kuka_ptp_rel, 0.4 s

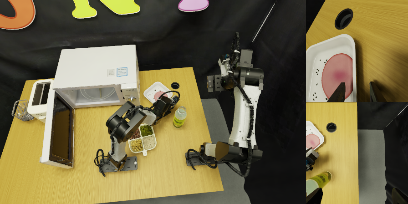R joints -14 76 97 -84 -6 -11, 271 -279 316, 48 -2 -88, -2 -100 1, 94. L joints -46 109 45 23 -17 25, 345 -54 26, 71 -31 -63, -68 -55 -49, 34. Camera -136 39 954, 47 -2 -88, -7 -100 -2

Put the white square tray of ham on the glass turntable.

L: PTP_REL {A1 0.00, A2 0.57, A3 0.01, A4 0.59, A5 0.29, A6 0.20}
L: GRIP(19.9)
